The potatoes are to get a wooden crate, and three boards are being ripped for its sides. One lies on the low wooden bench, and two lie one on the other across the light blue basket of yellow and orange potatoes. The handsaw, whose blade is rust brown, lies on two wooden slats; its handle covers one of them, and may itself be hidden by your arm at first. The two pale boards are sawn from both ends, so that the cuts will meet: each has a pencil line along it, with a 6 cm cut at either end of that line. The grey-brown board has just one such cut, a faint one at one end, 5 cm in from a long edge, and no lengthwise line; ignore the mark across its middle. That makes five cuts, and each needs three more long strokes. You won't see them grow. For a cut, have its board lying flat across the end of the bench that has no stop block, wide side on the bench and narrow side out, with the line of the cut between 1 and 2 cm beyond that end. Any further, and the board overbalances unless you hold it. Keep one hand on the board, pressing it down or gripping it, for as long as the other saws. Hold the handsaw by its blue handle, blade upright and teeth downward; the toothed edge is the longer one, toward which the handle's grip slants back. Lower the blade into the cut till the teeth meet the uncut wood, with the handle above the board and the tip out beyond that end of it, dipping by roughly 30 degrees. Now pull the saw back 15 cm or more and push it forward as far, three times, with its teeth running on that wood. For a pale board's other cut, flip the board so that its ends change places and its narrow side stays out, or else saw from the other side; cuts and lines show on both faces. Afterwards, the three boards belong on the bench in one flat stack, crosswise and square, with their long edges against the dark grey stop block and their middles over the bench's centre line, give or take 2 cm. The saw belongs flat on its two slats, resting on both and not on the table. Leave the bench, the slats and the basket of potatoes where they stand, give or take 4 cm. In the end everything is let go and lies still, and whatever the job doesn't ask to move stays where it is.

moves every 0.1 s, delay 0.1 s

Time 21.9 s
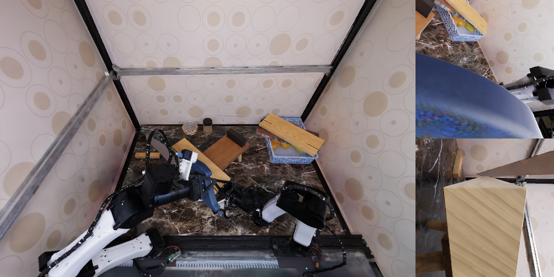C550 R504689342421500562499400500019 L505629315582535544554428456028

R500511500498500496490 L534392510516480472490
R500511499498500496490 L537397503515483473490
R500510499498500496490 L538404499513485474490
R500510500498500496490 L529415497512487476490
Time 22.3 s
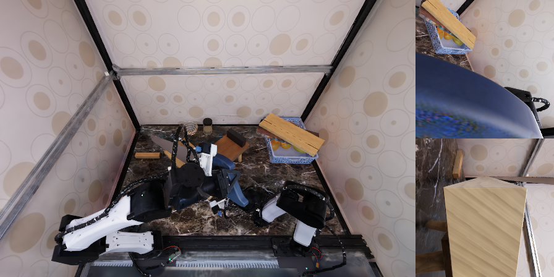C550 R504689342421500562499400500019 L523614312581529551552425460028

R500510500498500496490 L523422497511488478490
R500510500498500496490 L513432499510491480490
R500510500498500496490 L507439500510493482490
R500510500498500496490 L498447503510494484490
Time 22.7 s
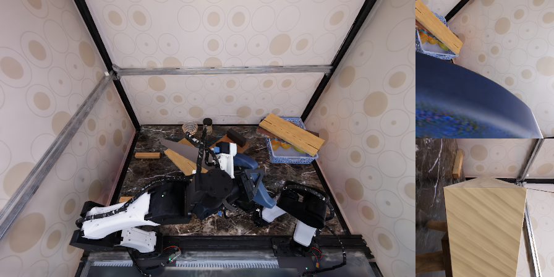C550 R504689342421500562499400500019 L534606308581523555549421462028

R500510499498500496490 L493451505511494485490
R500511499498500496490 L491452506511495486490
R500510500498500496490 L491453507511495486490
R500510500498500496490 L491453506511496486490
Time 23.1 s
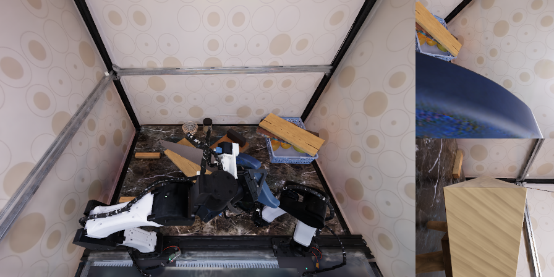C550 R504689342421500562499400500019 L534605308580522556549421462028

R500510500498500496490 L492454505511496486490
R500511499498500496490 L493456504510497487490
R500510500498500496490 L494462503509499489490
R500510500498500496490 L495469501508500491490
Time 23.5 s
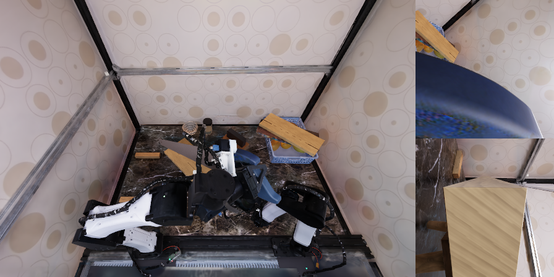C550 R504689342421500562499400500019 L533599309579515560545420461028

R500510500498500496490 L497478500506501493490
R500511499498500496490 L499484500504501495490
R500510500498500496490 L501491499502501496490
R500510500498500496490 L502496499
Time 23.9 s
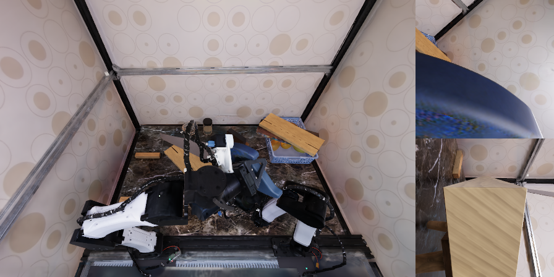C550 R504689342421500562499400500019 L532594309579508561541420457028

R500510500498500496490 L502500499
R500510499498500496490 L502502499
R500510499498500496490 L502504499
R500510500498500496490 L502504499
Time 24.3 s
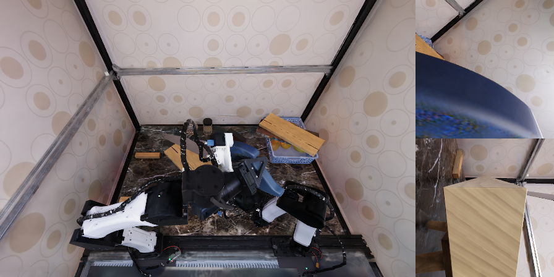C550 R504689342421500562499400500019 L532592309579506561540419456028

R500510500498500496490 L502504499
R500510500498500496490 L502504499
R500510500498500496490 L502504499
R500510500498500496490 L502504499
R500510500498500496490 L501504499
R500511499498500496490 L501503500
R500510499498500496490
R500510500498500496490
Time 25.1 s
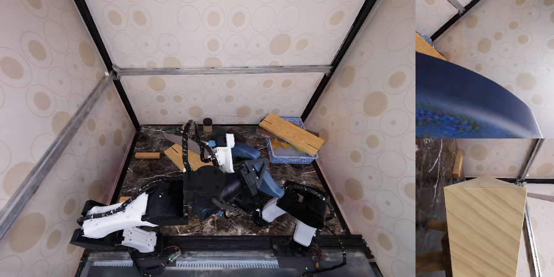C550 R504689342421500562499400500019 L532593309580507560540420456028

R500510500498500496490
R500505500499500498490 L499502501
R500500500500500500490 L498504502500501499490
L496507502
L495507503
L494503506
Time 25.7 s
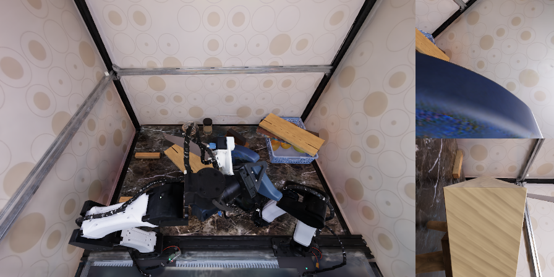C550 R504689342421500562500400500019 L532598309581509558541420456028

L493501506500499497490
L494501506500499497490
L494502506
L494503507
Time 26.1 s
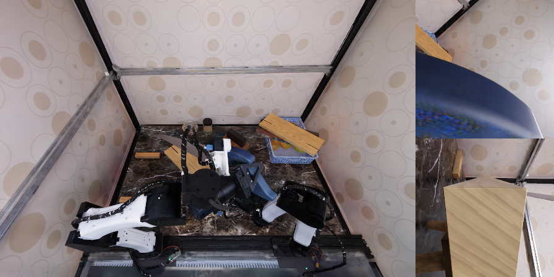C550 R504689342421500562500400500019 L530601310581510559542420456028

L494503507500500497490
L494502506500500497490
L494502506500500497490
L494499506500499495490
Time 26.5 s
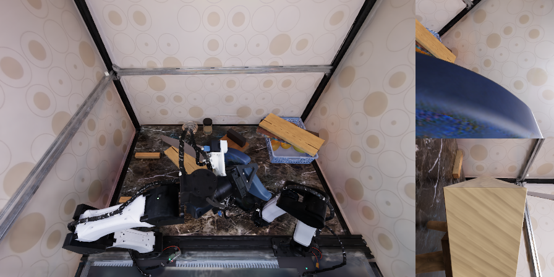C550 R504689342421500562500400500019 L528605312580511558542421457028

L494496508501498494490
L496502506501498494490
L498508503501498494490
L501515499501499496490
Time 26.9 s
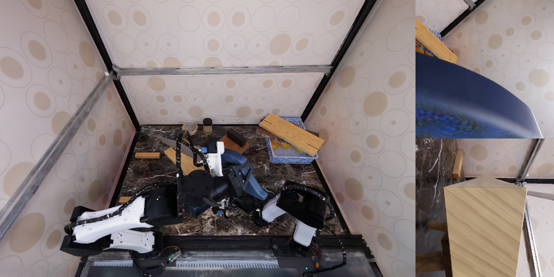C550 R504689342421500562500400500019 L527609313580510559542420457028

L504517497500499497490
L504511498500500496490
L504507497499501495490
L500499501498501493490
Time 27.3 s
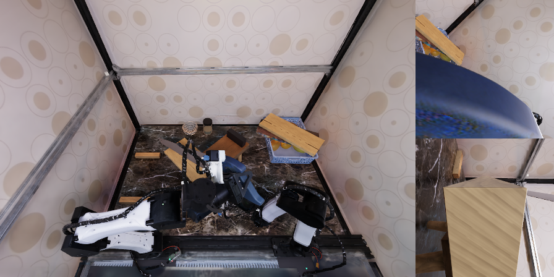C550 R504689342421500562500400500019 L528619313579513559547424455028

L497494504498501491490
L495492507498501491490
L495492509497501491490
L496493509497501491490
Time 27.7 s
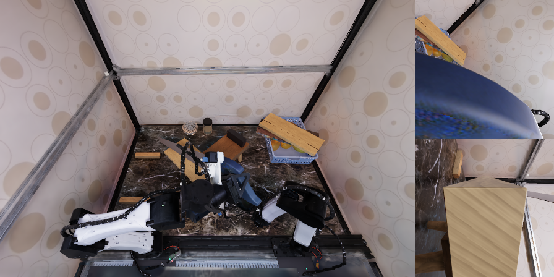C550 R504689342421500562500400500019 L526619315579512559546424454028

L497495509497501492490
L497496509497502492490
L497495509497502492490
L497495508497502491490
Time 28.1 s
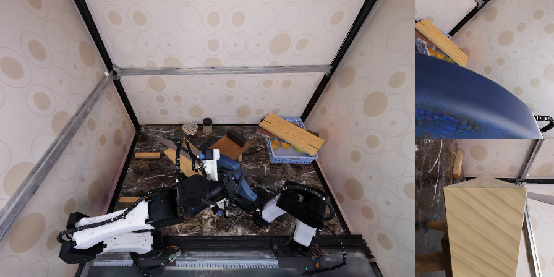C550 R504689342421500562500400500019 L524621319579512560546424455028

L497494507497502491490
L497494507497503491490
L498494508497503491490
L498494508497503491490
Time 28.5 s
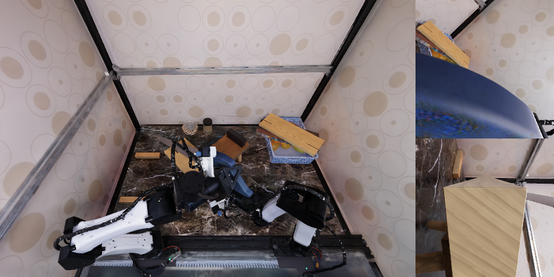C550 R504689342421500562500400500019 L521622322579511560545423454028

L498494507497503491490
L498494507497503492490
L498494507497503491490
L498494507497503491490
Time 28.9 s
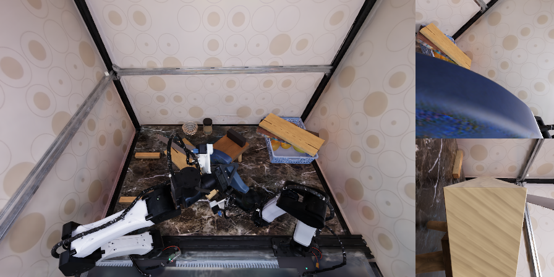C550 R504689342421500562500400500019 L519624326579511560544422456028

L497493507500502492490
L496491507501503493490
L496492506501503494490
L492485508502503494490
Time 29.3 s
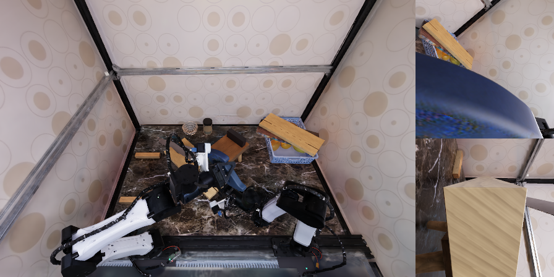C550 R504689342421500562500400500019 L517628329580512559544421458028

L488478509503502493490
L485478507504502492490
L484479504505502493490
L487485503504501494490
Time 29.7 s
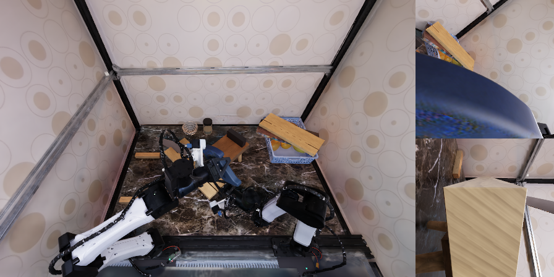C550 R504689342421500562500400500019 L513626333580511559542419458028

L490492504503500496490
L495502505501500499490
L498508505500500500490
L498503505
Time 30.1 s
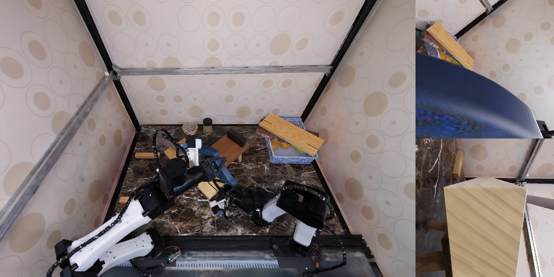C550 R504689342421500562500400500019 L511629333581512558542419458028

L497498504
L497494504501498497490
L498493504501498497490
L498493504501497497490
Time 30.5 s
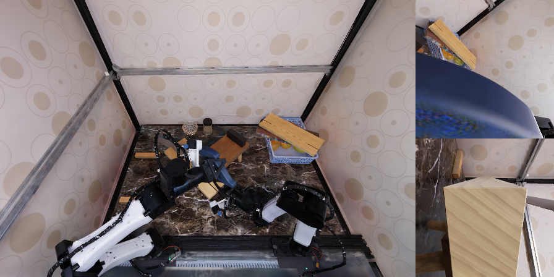C550 R504689342421500562500400500019 L511630333581513557542420458028

L498492504501497497490
L498492504501497497490
L498493504501498497490
L498493504501498497490
L498495503501498498490
L499496501
L500498501
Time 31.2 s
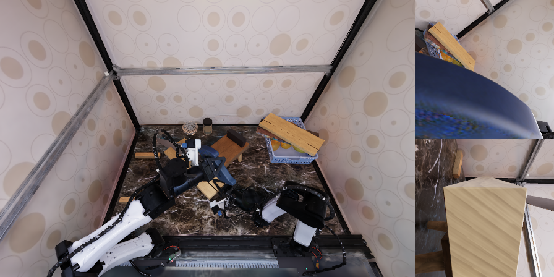C550 R504689342421500562500400500019 L510629334580511559541419458028

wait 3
L502504498498500499490
L504508496496500499490
L504510497495499498490
L503512498493498499490
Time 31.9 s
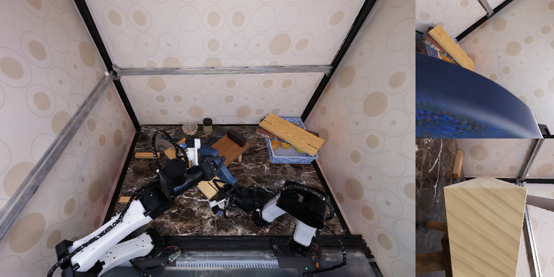C550 R504689342421500562500400500019 L511628334579509560541419458028

L505511495492497499490
L507510493491495500490
L516504484491495502490
L523498477491495502490
